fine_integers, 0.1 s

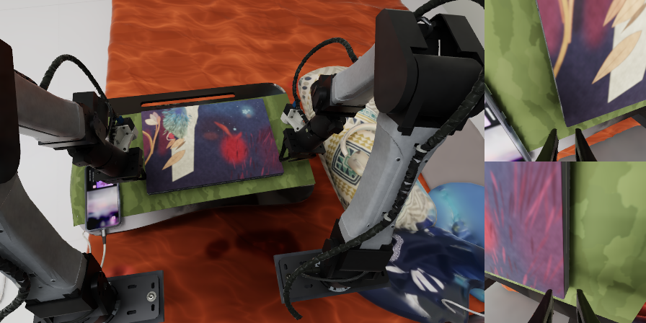R 288 -200 41, -2 35 -94, 6 -93 -35, 24. L 267 169 59, 4 -28 -96, -10 -96 27, 19. Camera -23 7 706, 42 -12 -90, -14 -99 7
28765,-19958,4114,-27827,-941,183,2407,26706,16888,5874,28602,-1295,801,1893

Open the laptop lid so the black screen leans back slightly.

28306,-19532,3784,-27816,-798,271,1924,26519,16894,4617,28025,802,97,1745
